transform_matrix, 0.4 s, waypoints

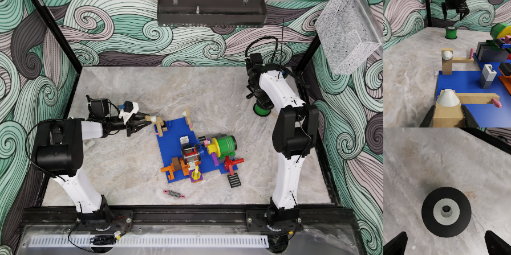R 481 -319 114, 26 -45 -85, -86 -51 1, 90. L 371 170 107, 27 -94 -22, -96 -28 1, 30. Camera -90 0 890, 48 -1 -88, 0 -100 1
right matrix: 0.436 -0.863 0.257 0.481 -0.734 -0.506 -0.452 -0.319 0.520 0.009 -0.854 0.114; gripper: 0.090
left matrix: 0.067 -0.961 0.270 0.371 -0.205 -0.278 -0.939 0.170 0.976 0.007 -0.216 0.107; gripper: 0.030

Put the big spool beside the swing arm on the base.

right matrix: 0.438 -0.862 0.257 0.481 -0.734 -0.507 -0.451 -0.319 0.519 0.009 -0.855 0.114
left matrix: 0.064 -0.959 0.278 0.371 -0.209 -0.285 -0.936 0.167 0.976 0.002 -0.218 0.101; gripper: 0.000
